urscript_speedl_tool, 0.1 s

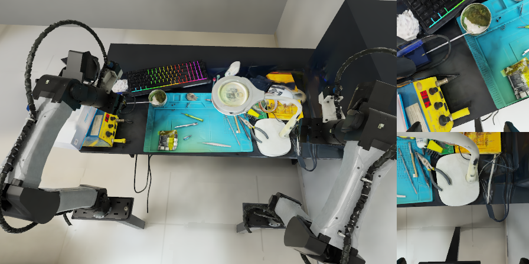R 336 550 293, 3 89 46, 100 0 -6, 93. L -271 606 435, 15 86 49, 91 7 -40, 70. Camera 849, 1 88 47, 100 -1 0

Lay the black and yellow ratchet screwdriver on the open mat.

speedl(in_tool([0.000, 0.000, 0.000, 0.00, 0.00, 0.00]), a=5) # right
rq_move(0) # right
speedl(in_tool([0.085, 0.151, 0.170, -0.33, 0.19, 0.69]), a=5) # left
rq_move(89) # left
